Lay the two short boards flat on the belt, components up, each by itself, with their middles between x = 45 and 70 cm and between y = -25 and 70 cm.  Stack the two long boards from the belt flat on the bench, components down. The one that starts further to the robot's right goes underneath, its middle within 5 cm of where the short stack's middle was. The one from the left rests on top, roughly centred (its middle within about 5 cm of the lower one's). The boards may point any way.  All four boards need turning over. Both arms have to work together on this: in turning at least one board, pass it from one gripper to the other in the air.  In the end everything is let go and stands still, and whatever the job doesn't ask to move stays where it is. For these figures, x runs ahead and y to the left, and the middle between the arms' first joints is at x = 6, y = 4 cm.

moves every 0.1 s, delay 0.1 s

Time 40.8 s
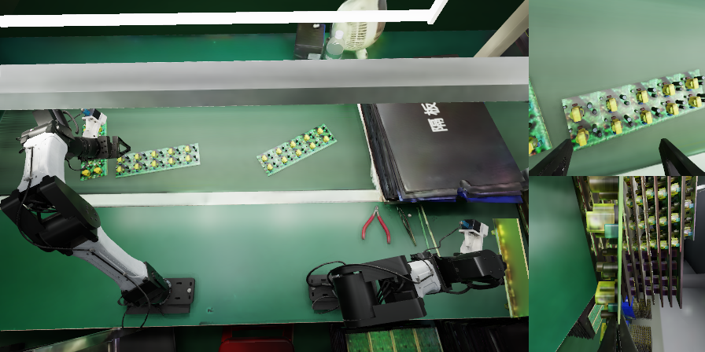C567 R648678262596526508527406479003 L378694353524587543597475496081

R481450525512489494498 L537485506514506495500
R486465521509491496498 L525487507512504496500
R484469525508490497498 L525488506512504496500
R481468528508488497498 L527488505512504495500
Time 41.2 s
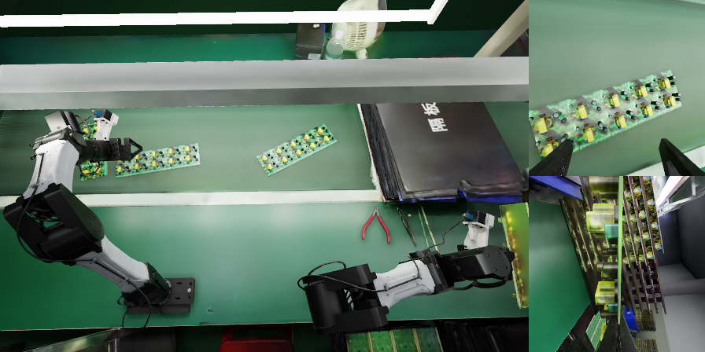C567 R643667268596522518526407473003 L389692353531581549595471488081

R476461534508486496498 L534488502512505495500
R481460526508489494498 L528487504511505496500
R480461527507488495498 L527486505511505496500
R477466528507487496498 L528487504512505495500
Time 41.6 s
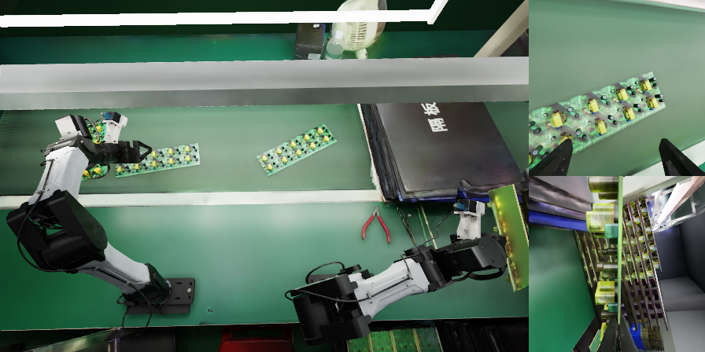C567 R638662276593521529529408473003 L397691352536577553593469482081

R472466535506484496498 L534489501512505494500
R477467528506487495498 L528488502510505495500
R476466527506487495498 L527486504511505495500
R474466527507487495498 L528486504512505495500
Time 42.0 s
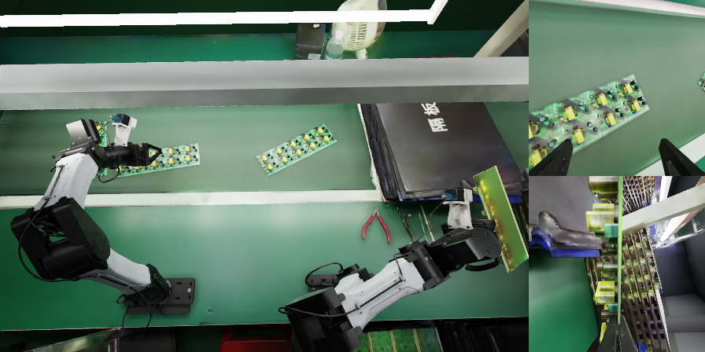C567 R631658286588521543534409476003 L406690352542571556591466474081

R468464532507484495498 L535488500512506494500
R475466525507488494498 L528488501511505495500
R474466523507488494498 L527485503512505495500
R472467523507487495498 L528485503512505495500
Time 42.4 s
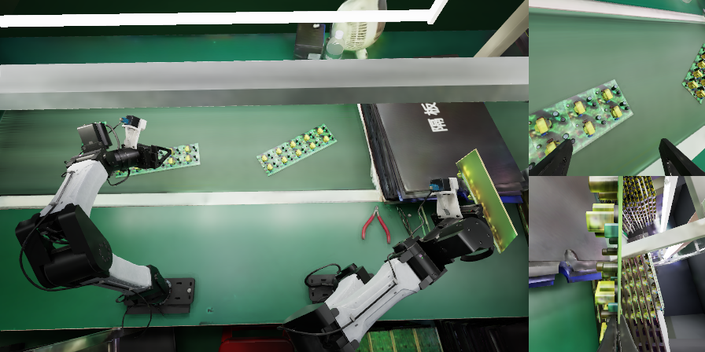C567 R623654295581520556537409479003 L415689351548565558588464468081

R466464527508484495498 L535486501512507494500
R473465520508488495498 L528487502511506495500
R471465519508488495498 L527486502511506495500
R468466520508487495498 L528486501512506495500
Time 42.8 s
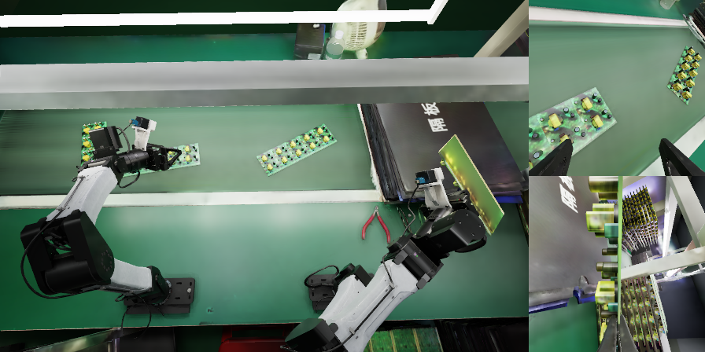C567 R615651302573518566539409483003 L423688350554560559584463461081

R462465523509484495498 L534485499512507494500
R473467515509489495498 L527485499511506495500
R472467513510489496498 L526484500511506495500
R468466515510488497498 L528484500512506494500
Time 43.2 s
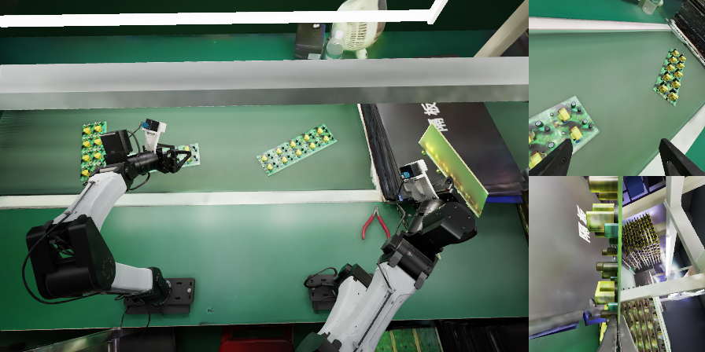C567 R606648309562517576540409487003 L432687349560554559580462454081

R460464519511485497498 L534485497512507494500
R457463518512484498498 L539483496513509493500
R458464515512485500498 L538481497514509493500
R460466513512486501498 L536480498514508493500
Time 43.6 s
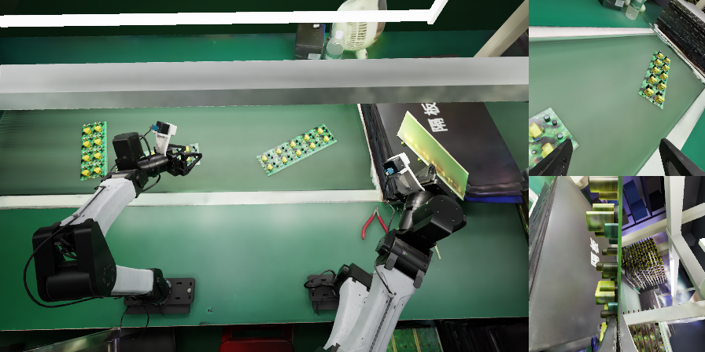C567 R592645317546514588543410492003 L443686347568545558574461444081

R459468512512486503498 L537480497514508493500
R458470511513486505498 L538479497514509493500
R463471508513488506498 L535478497514508493500
R462472507513488509498 L537478496515509493500
